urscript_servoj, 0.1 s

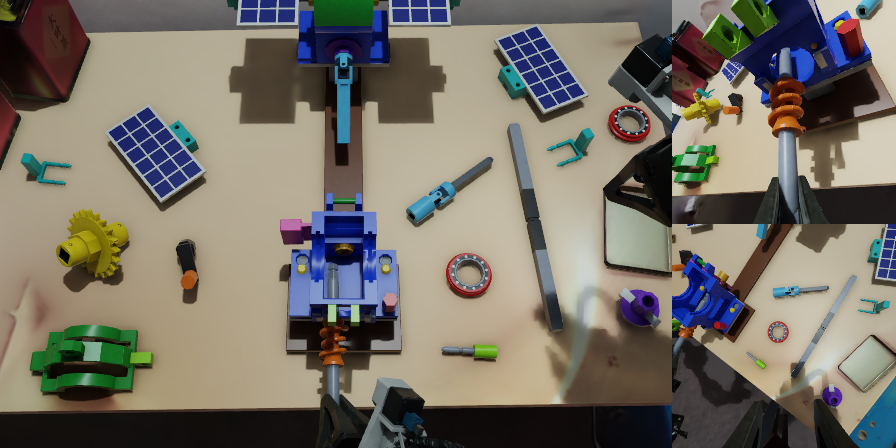R joints -7 82 62 -55 -24 -37, 301 -280 306, 29 38 -88, 57 -81 -16, 36. L joints -92 152 84 -60 -60 -94, 134 0 87, 87 28 -40, 1 -83 -56, 14. Camera 12 -7 856, 41 0 -91, -1 -100 -1
servoj([-0.1234, 1.4356, 1.0896, -0.9589, -0.4234, -0.6455]) # right
rq_move(156) # right
servoj([-1.6048, 2.6446, 1.4707, -1.0501, -1.0453, -1.6404]) # left
rq_move(218) # left

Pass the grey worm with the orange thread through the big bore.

rq_move(158) # right
servoj([-1.5994, 2.6074, 1.4711, -1.0159, -1.0466, -1.6283]) # left
rq_move(255) # left
